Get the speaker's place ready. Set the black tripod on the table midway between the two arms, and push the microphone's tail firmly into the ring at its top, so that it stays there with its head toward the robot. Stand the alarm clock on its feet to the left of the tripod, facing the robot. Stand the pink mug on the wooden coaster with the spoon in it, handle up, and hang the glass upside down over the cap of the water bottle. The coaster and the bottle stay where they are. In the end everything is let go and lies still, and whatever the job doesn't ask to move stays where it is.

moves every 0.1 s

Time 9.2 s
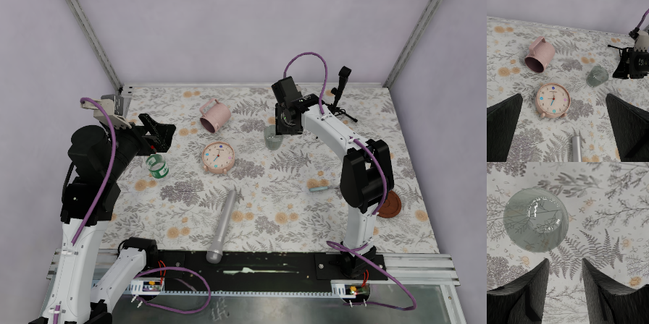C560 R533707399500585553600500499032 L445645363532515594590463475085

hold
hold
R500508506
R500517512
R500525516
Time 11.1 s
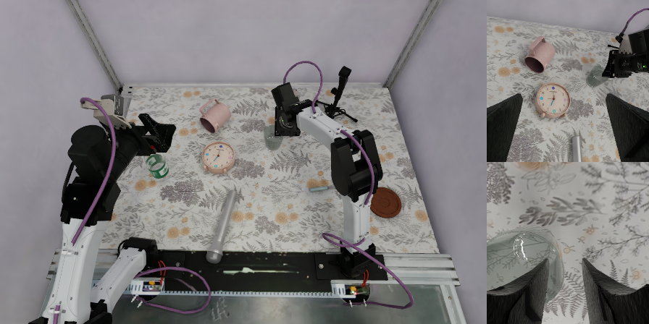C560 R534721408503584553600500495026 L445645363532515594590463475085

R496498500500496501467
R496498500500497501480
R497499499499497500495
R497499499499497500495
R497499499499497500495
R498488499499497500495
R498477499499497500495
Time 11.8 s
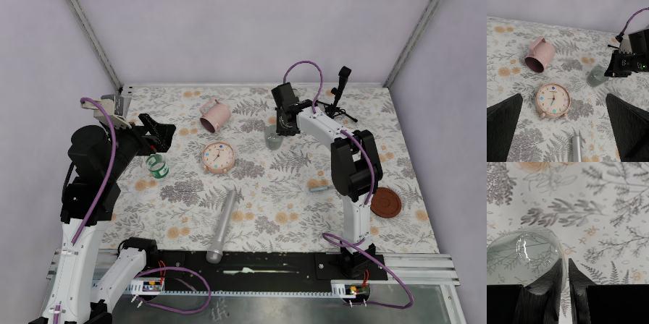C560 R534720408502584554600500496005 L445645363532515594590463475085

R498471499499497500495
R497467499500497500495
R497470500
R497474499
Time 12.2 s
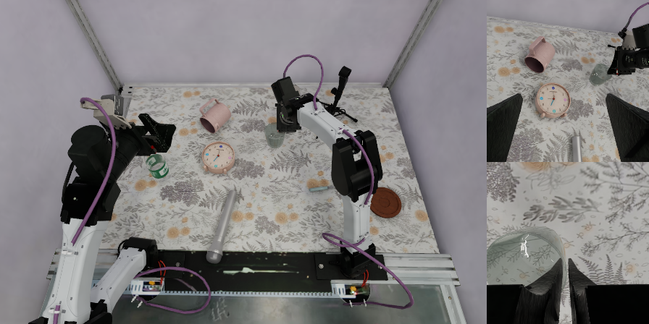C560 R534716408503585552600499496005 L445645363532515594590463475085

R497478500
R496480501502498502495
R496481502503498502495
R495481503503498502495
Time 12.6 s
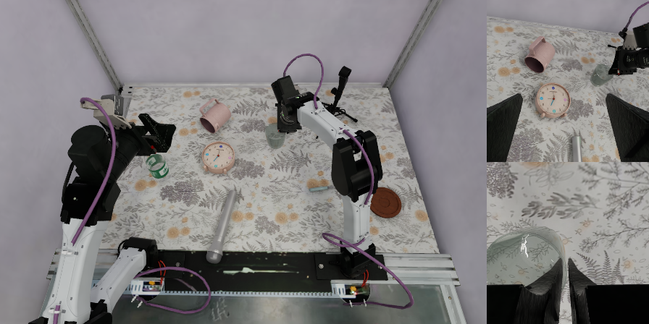C560 R535715407503586551600498497005 L445645363532515594590463475085

R495481503503498502495
R495481503503498503495
R495481504503498503495
R495481504503498503495
R495481504503498503495
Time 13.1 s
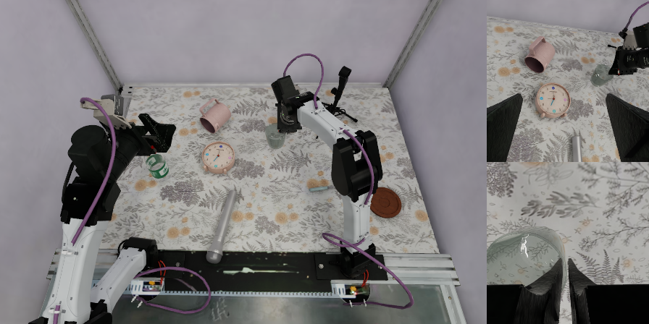C560 R535715407503586550600498497005 L445645363532515594590463475085

R495482504504498503495
R495482504504498503495
R495482504503498503495
R495482504503498503495
R495482504503498503495
R495482504504498503495
R495482504504498503496
R495483504503498503496
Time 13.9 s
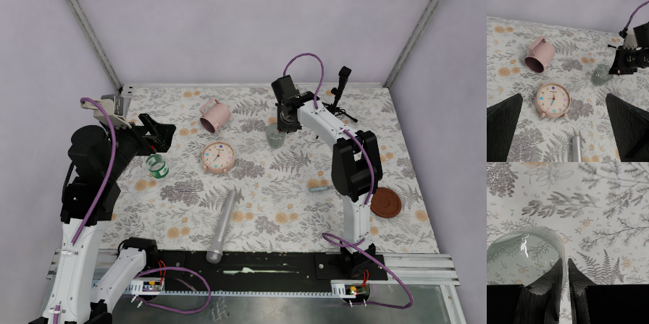C560 R535715407503586550600498497005 L445645363532515594590463475085

R495483504503498502495
R495483504503498502495
R496485503503498502495
R497488502503499502495
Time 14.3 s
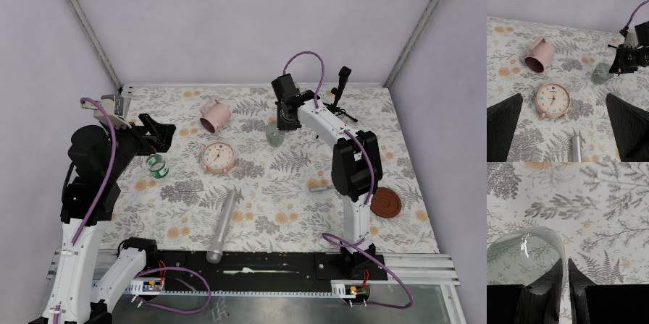C560 R534713407503586551600499497005 L445645363532515594590463475085

R497489501502499502495
R497488502502499502496
R497489502502499502496
R497489501502499502495
R497488502502499502495
R497489502502499502496
R497488502502499502496
R497488502503499502495
R497488502503499502495
R493474501504496508496
R488459500505494515496
R488456500505494515496
R486441499508493519496 L510507508504506502500
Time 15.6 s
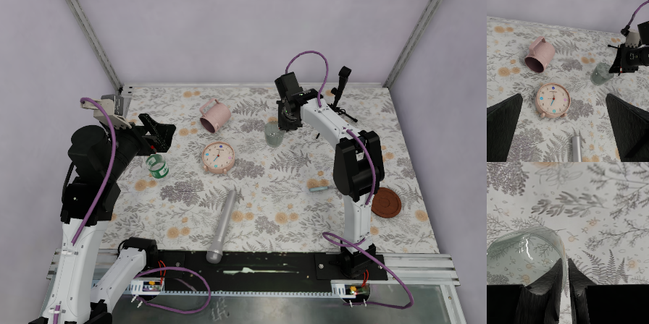C560 R534712407495587550600506499005 L445646363532515594590463475085

R483429498510492522496 L520513515509512503500
R484434498509492519496 L519513515509512503500
R482431497510491521496 L525508517513515504500
R481431496509491522496 L529499518517518504500
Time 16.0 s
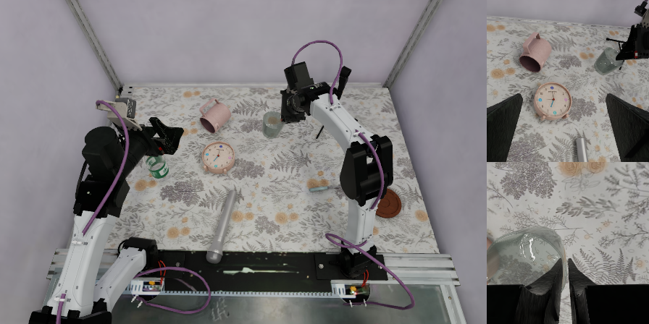C560 R531700408480582553598521504005 L449653368540513591588466467085

R483442494507491519496 L526497515517516504500
R482435494508491521496 L529501517517518505500
R481430493509491523496 L532501518520520505500
R483438492508492519496 L527497513518517504500
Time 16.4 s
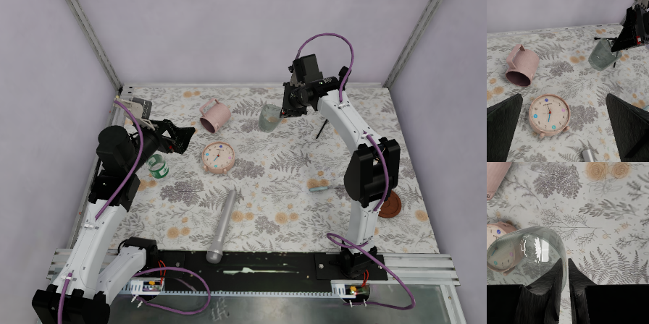C560 R529691408466577554593534510005 L456659374552506585583473451085

R483437491509493519496 L530500514518518504500
R483438491508493519496 L532499515520520504500
R484444491507493518496 L537501517524523505500
R486446493508494516496 L538505519524524505500
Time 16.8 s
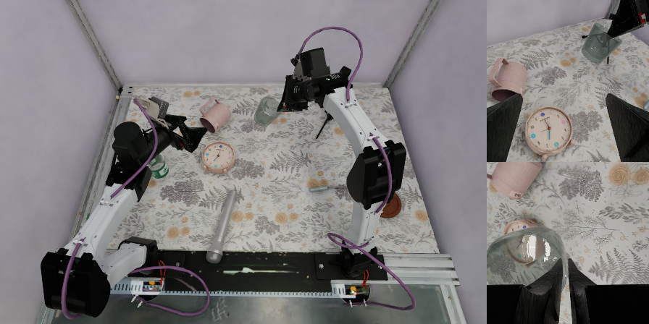C560 R526683407456572554589544514005 L464666381566501575574481436085

R489453493507495513496 L539505517525525505500
R490458492507496510496 L539501515527525505500
R491460493507496509496 L539499514528526505500
R492463493507497508496 L539500513528525505500
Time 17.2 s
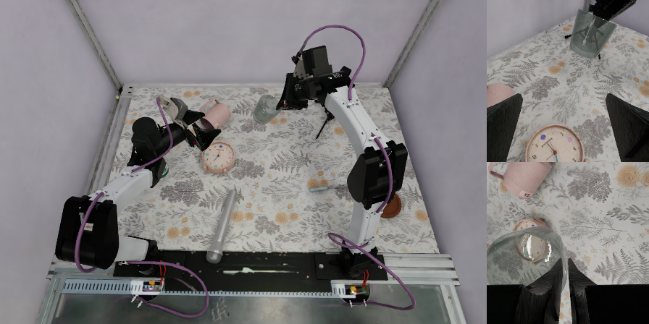C560 R525682407453570553587547515005 L475676389581495559559493419085

R493463493507497508496 L539498514528525505500
R494463494507497508496 L539491515529525504500
R494464494507497507496 L539487515528523503500
R494464494507497507496 L538488513525520502500
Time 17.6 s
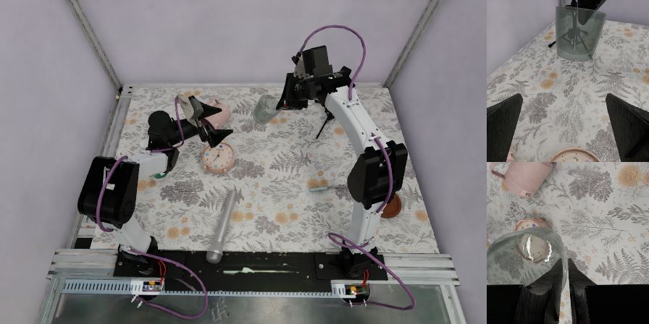C560 R525681407452570553586548515005 L486681396591490539540509409085

R493464494507498507496 L528488506519514502500
R493464494507498507496 L526488505515510501500
R493464494507498507496 L523488505511507501500
R494464494507497507496 L525489508509505501500
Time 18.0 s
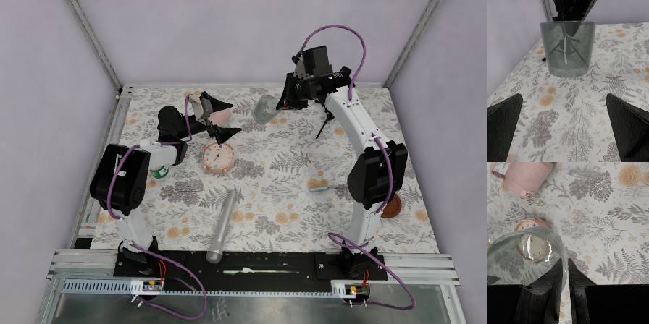C560 R525681407452570553586548515005 L493680398595487528530520407085

R494464494508497507496 L520494506506504501500
R494466494507497506496 L517496505504502501500
R495471496506498506496 L514496506
R495476497505498505496 L514496507
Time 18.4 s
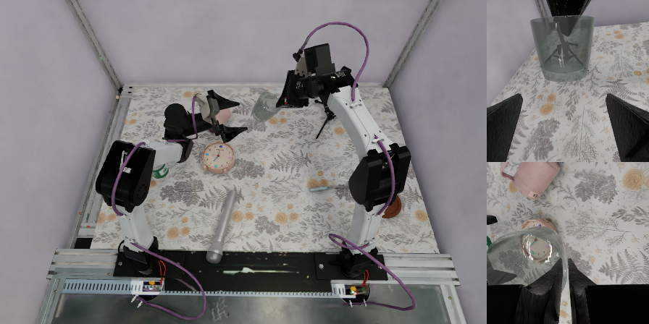C560 R525678406450567555585549517005 L498680398596487524527523407085

R495479497505498505496 L513496508
R495479497505498505496 L511497508
R495479497505498505496 L511497509
R495479497505498505496 L512497509
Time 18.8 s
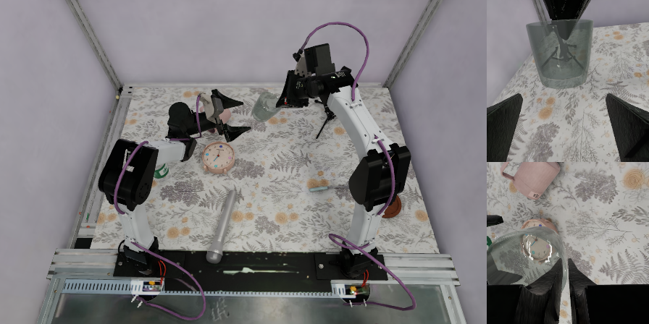C560 R525678406450567555585549517005 L500680399596487523526524406085

R495479497505498505496 L510496508
R495479497505498504496 L507496507
R496481498504498504496 L505496507
R496486500504499503496 L504496507
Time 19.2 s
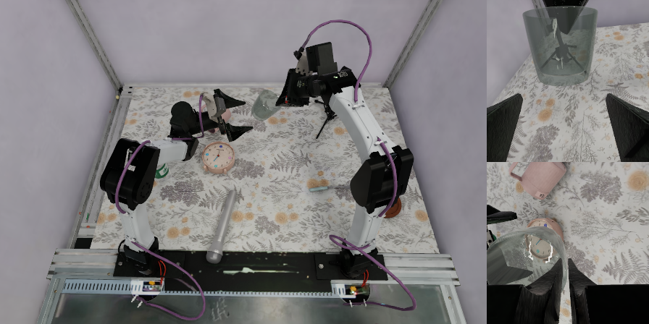C560 R524674405448565555584551518005 L502680399596487524526524406085

R497491502503499502496 L504496506
R497493502 L504496506
R497493502 L504496506
R497493502 L504496506
R498493502 L504496505
R498493502 L504496505
R498493502 L504496505
R497493502 L504495505
R497493502 L504495505
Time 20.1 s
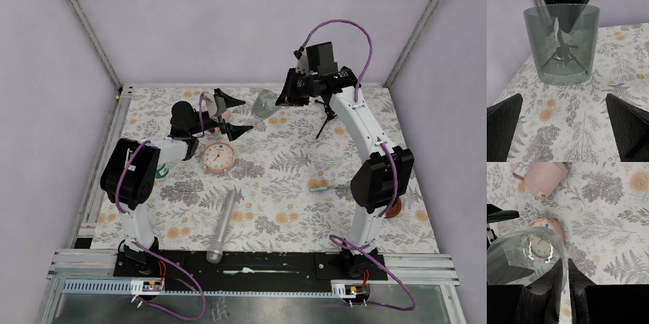C560 R524674405448565556584551519005 L502680399596487524526524407085

R498493502 L503496505
R498494502 L502497504
R498494502 L502498504
R498494502 L502498504
R498494501 L502497504
R498494501 L502497504
R498494502 L502497504
R498494501 L502497504
R498494501 L502497504
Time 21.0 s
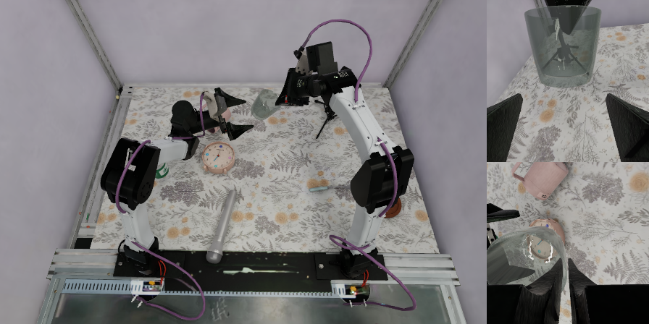C560 R524674405448565556584551519005 L502679400596487524527524407085

R498494501 L502498503
R498494501 L502500501
R498494501
R498495502
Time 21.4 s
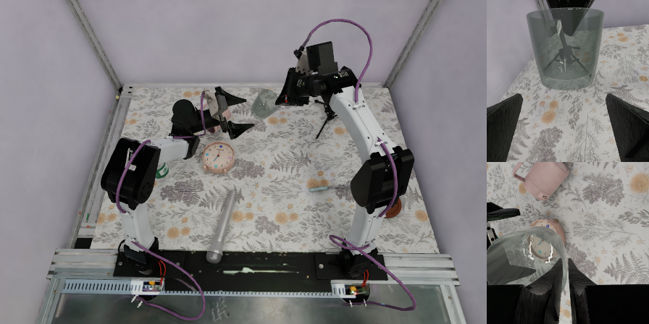C560 R524673405448564556584551519005 L502679401596487525527524407085

R499496501
R499497501
R499498501
R499498501
R500498501 L510498502499500498500
R500498501 L518497503500499496500
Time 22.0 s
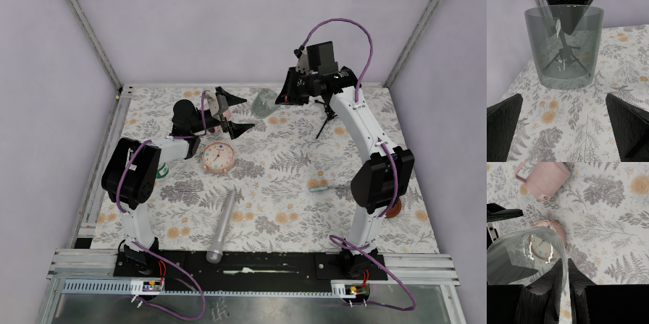C560 R524673405447564556583552520005 L504679401596487525528524407085

R499498501 L520496503500499496500
R499498501 L518494502500499495500
R499498501 L513490504501498495500
R500498501 L511487505502498495500
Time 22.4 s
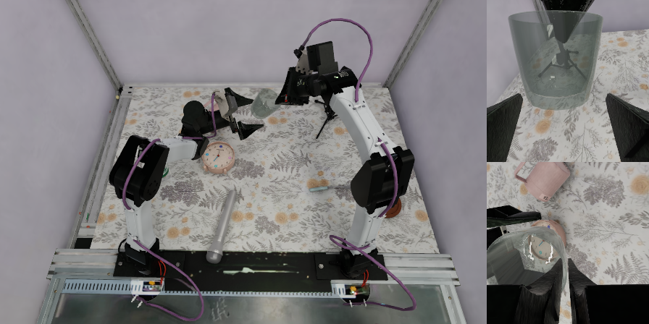C560 R524673405447564556583552520005 L510680401596485525528523407085

R499498501 L509488504502499496500
R499498501 L508490503501499496500
R499498501 L507491503501499497500
R500498501 L508491503501500497500
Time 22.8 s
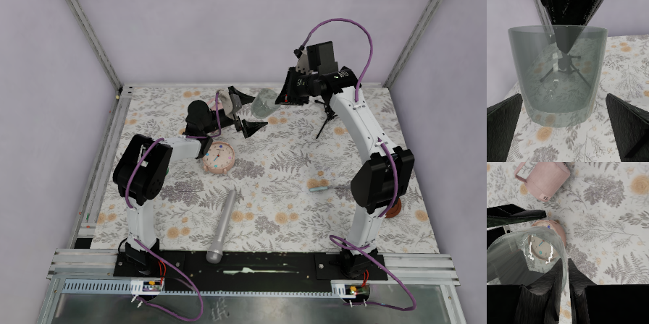C560 R524673405447564556583552520005 L513679402595483526530523407085

R500498501 L506491502
R500498501 L505492501
R499498501 L504494501
R499498501 L503495500
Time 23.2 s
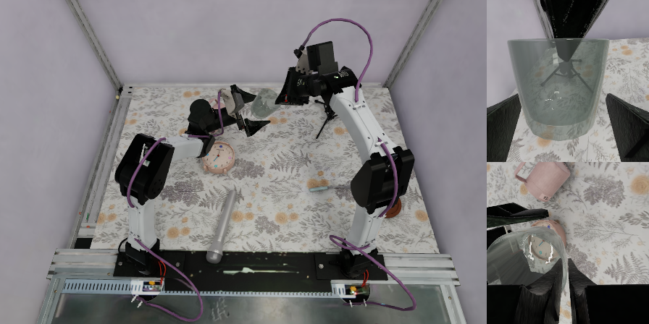C560 R524673405447564556583552520005 L515678403595482526530524407085

R500498501 L502496500
R500498501 L500497500
R500498501 L499497500
R499498501 L499497500
R499498501 L499497500
L499497500499500499460
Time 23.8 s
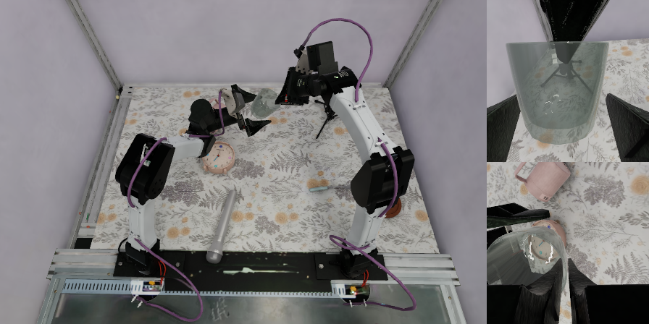C560 R524673405447564556583552520005 L515678403595482526530524407079

R500498501 L499497500499500499460
L499497500499500499460
R500498502 L500497498499501499460
R499498501 L500497498499501499460
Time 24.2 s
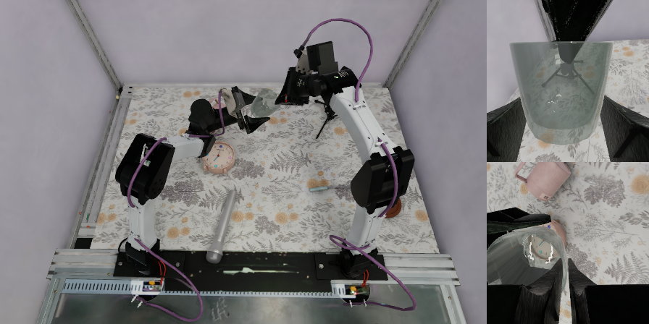C560 R524673405447564556583552520005 L515678403595482527531524408068

R500498501 L500497498499501499460
R500498501 L500497498
R500498501 L500497498
R500498501 L500497498
R500498501 L500498498
R500498501 L500498498
R500498501 L500498499
R500498502 L500498499
R500498501 L500498499
R500498501 L500498499
R500499501 L500498499
R500499502 L500498499
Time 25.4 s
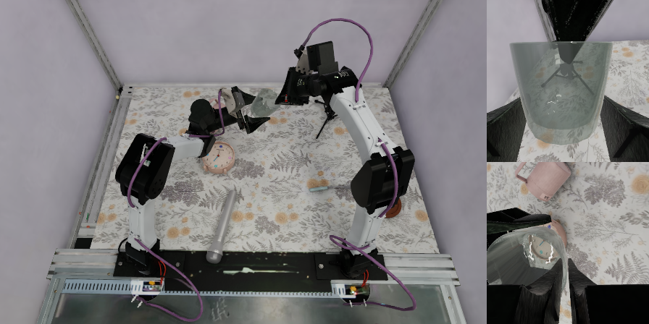C560 R524673405447564556583552520005 L515678403595481527531523408068

L500498499
L500498499
R499499502501500500528 L500498499
R499499502501500500527
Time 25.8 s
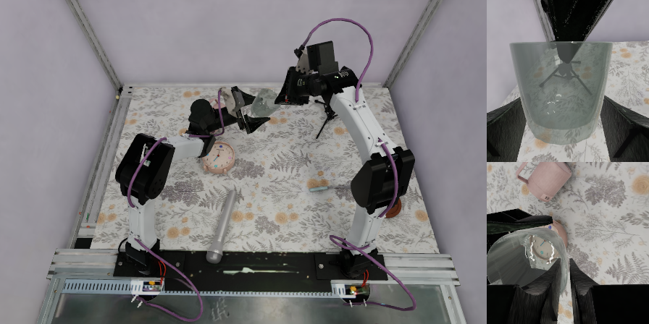C560 R523672406446562557583552520018 L515678403595481526530520407068

R500500502500500500524
R502506499 L500497501504499501490
R509504490496501498500 L499497501505499501490
R516500482495501497500 L499497501505499501490
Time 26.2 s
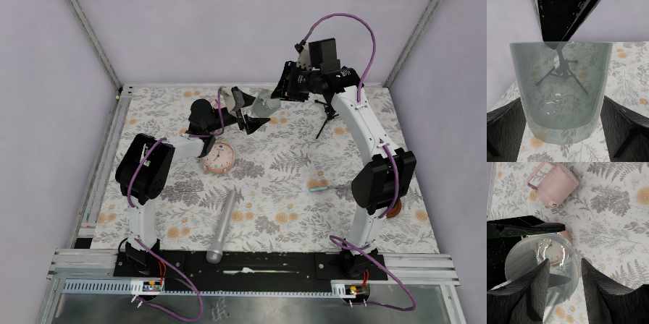C560 R523668406445559559581553523031 L515678402595482526529518406068

R519493473495501497500 L499496501505499500490
R521492466494500496500 L499497502505499500490
R517498464492500496500 L486493501507497508490
R514507466490500495500 L471490501509496516490
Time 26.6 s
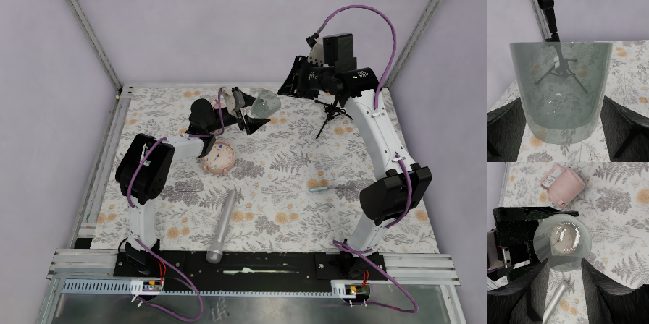C560 R527656399444554563580554526031 L515679402595485526528519406068

R510517472488500494500 L460486500511495523490
R508524477487500494500 L450476499513495526490
R507528484487500494500 L448476498514496527490
R506529489488500494500 L451485497512497529490
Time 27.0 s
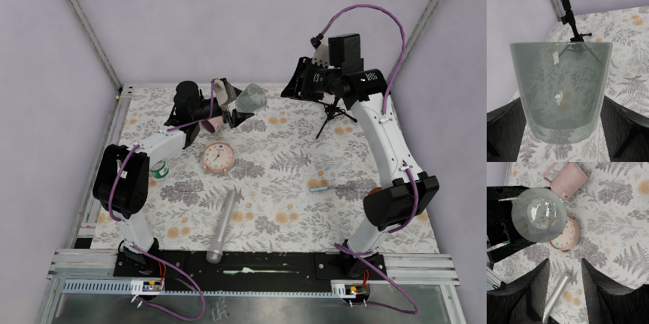C560 R528653394444555562580554525031 L502672404595502532529534410068

R505529492489500494500 L453494495510498530490
R505528493490500495500 L452500493508498531490
R505527494490500495500 L451500491508498532490
R505527494491500495500 L449496491509498532490
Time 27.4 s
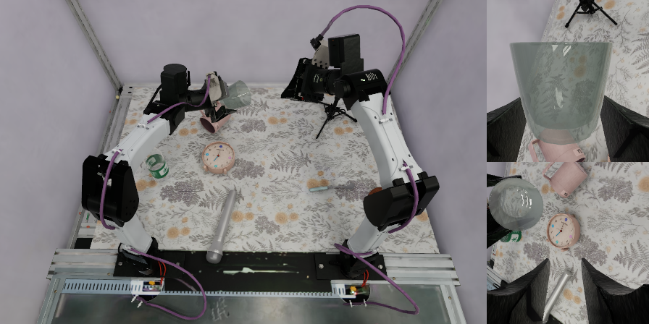C560 R528654393444556561580554524031 L489669405590525536522546414068

R504527494491500495500 L448493490510498532490
R504527494491500495500 L447492490510498532490
R504527494490500494500 L447492489509498532490
R505528495490500494500 L446491488509498532490
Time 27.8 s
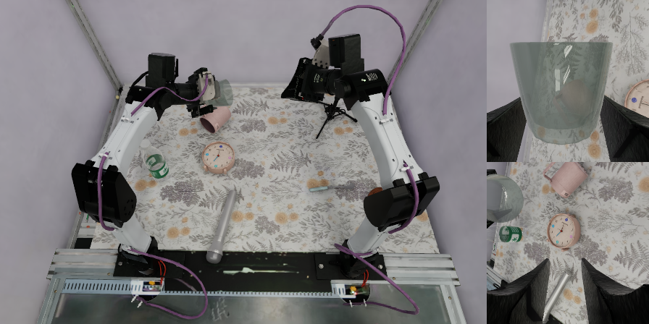C560 R528653393444556561580554525031 L475666406578545542511557419068

R505528495490501494500 L446490488509499531490
R505527496491501495500 L446491489508499531490
R505527496491501495500 L446491490508499531490
R505527496491501495500 L447490491508499532490
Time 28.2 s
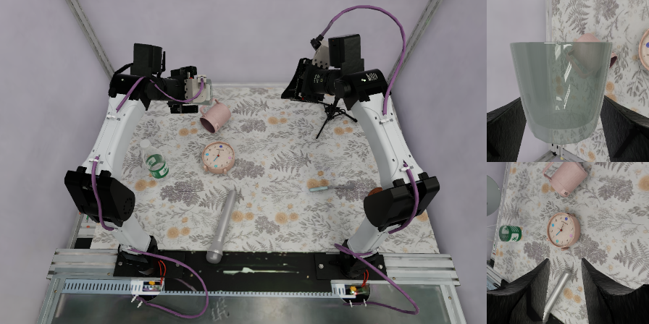C560 R528654393444556561580554524031 L461662405562561549498564423068

R505527496491501495500 L447491492507499532490
R505527496491501495500 L446492493507499532490
R505527496491501495500 L446492494507499532490
R505527496491501495500 L445493495506498532490
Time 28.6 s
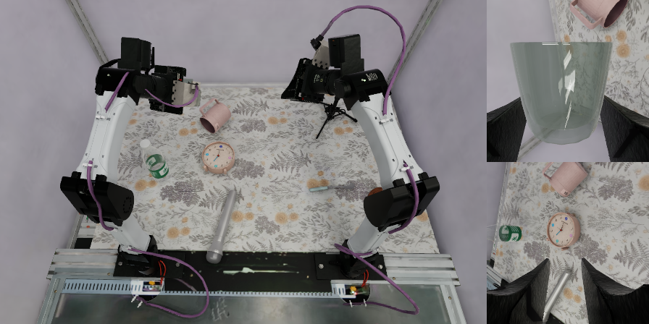C560 R528654393444556561581554524031 L447659404543571556483567428068

R504527496491500495500 L449491493505499532490
R504524497492500495500 L453488491506499532490
R503517499495500496500 L460489486504500532490
R502514502496501497500 L465490481502500533490
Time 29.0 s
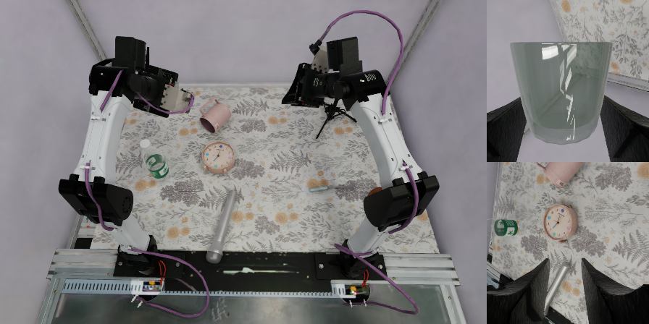C560 R529657391445560558581554522031 L435657403521578560468563429068

R502512503497501497500 L472490474501501533490
R502512503497501497500 L477490469500501533490
R502512503497501497500 L482493466498502533490
R502512504497501497500 L482497466496501534490
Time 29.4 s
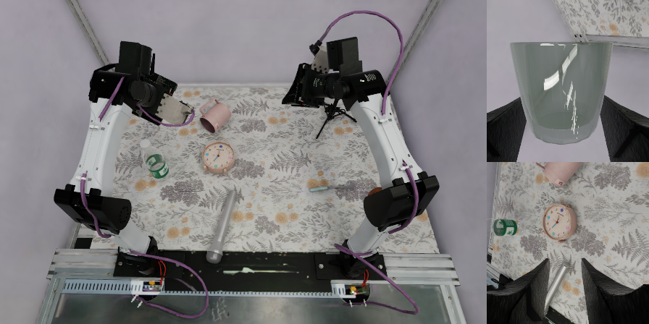C560 R529657391445560558582554521031 L430654396501579561453554430068

R502512504497501497500 L480500468494500535490
R502511504498501498500 L479502468494499535490
R502511504498500498500 L478501468494499535490
R502511504498500498500 L477499466494499536490
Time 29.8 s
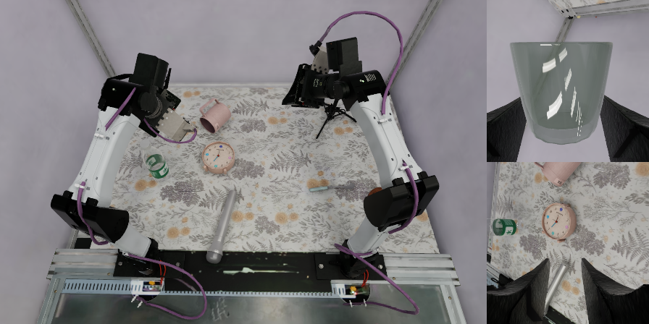C560 R529658391446561558582553521031 L428655389480579558440537429068

R501510504 L477495466495498536490
R500510504 L477495466495498536490
R500510504 L477497469494498535490
R500509504 L477499471494498533490
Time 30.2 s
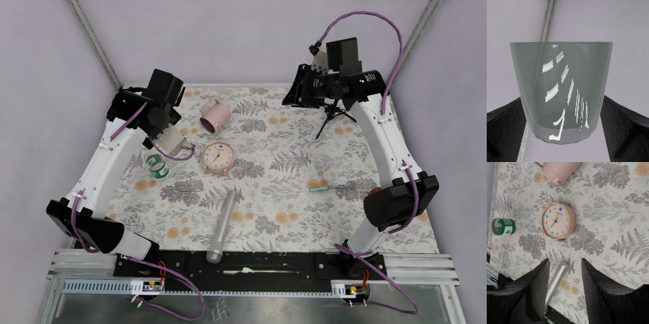C560 R529658391446561557582553521031 L426654382463573557434522428068

R500509504 L479498479495498526490
R500508503 L482501483496498522490
R500507503 L484502486497498519490
R500506503 L486504487497499517490
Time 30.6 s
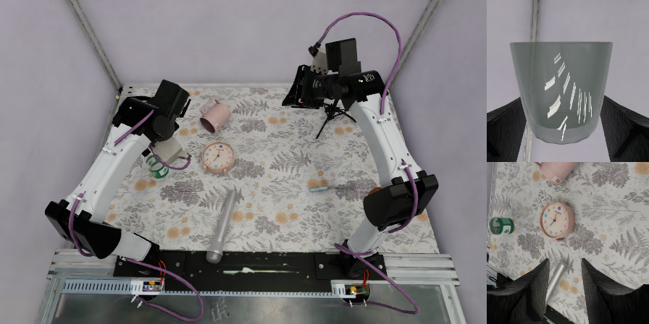C560 R529659391446562557582553521031 L423656377451568555432509427068

R500504503 L488504489497499515490
R500504503 L489503492499499512490
R501504503 L490503494499499511490
R501504503 L491504495499500510490
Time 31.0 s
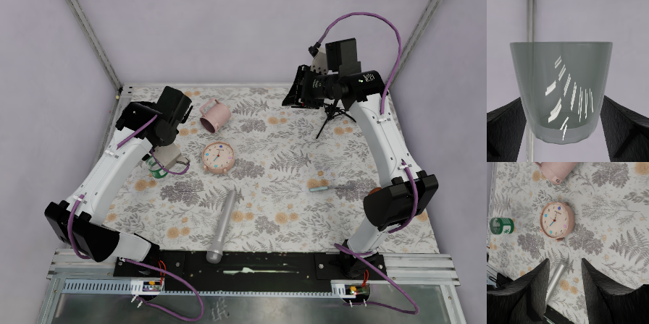C560 R529659391446562557582553521031 L423659376448566554432506427068

R500504503 L492502495500500509490
R500504503 L492500495500500509490
R500504503 L492498495499500509490
R500504503 L492497495499500509490
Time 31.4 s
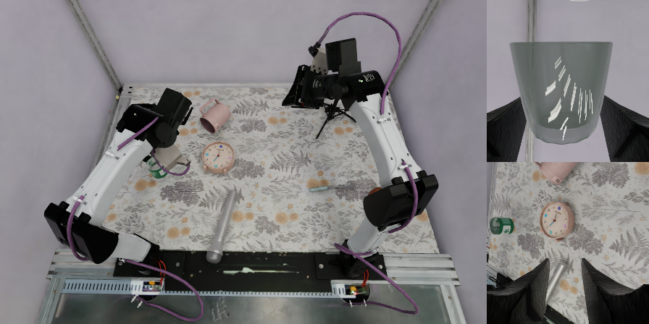C560 R529659391446562557582553521031 L423660376448566554432507427068

R500504503 L492497495498500510490
R500504503 L492497495498500510490
R500504503 L492497495498500510490
R500505503 L492497495498500510490
R500504503 L492498495498500510490
R501504503 L492498495498500509490
